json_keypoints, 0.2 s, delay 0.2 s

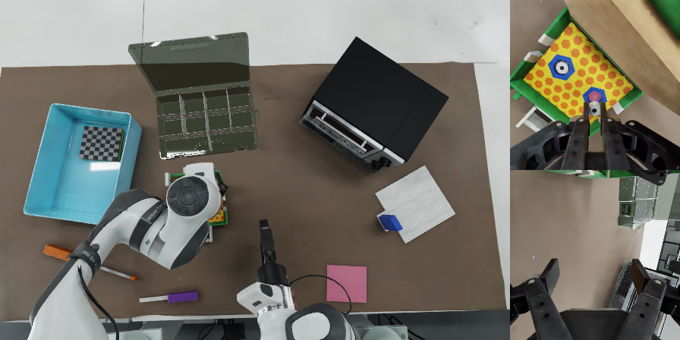R 404 -14 115, 78 10 -62, 62 5 78, 80. L 476 133 60, -2 2 -100, 76 -65 -2, 14. Camera 458 19 877, 14 -1 -99, -1 -100 1
{"right": {"points": [310.9, -25.3, 189.2, 373.6, -16.2, 75.8, 435.2, -11.4, 154.0]}, "left": {"points": [477.8, 130.4, 179.8, 489.0, 121.5, 59.4, 462.7, 143.7, 60.2]}}

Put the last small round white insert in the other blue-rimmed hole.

{"right": {"points": [310.7, -25.3, 189.1, 373.2, -16.1, 75.5, 435.1, -11.4, 154.1]}, "left": {"points": [477.2, 132.0, 162.9, 483.8, 127.7, 42.8, 468.4, 140.7, 43.1]}}
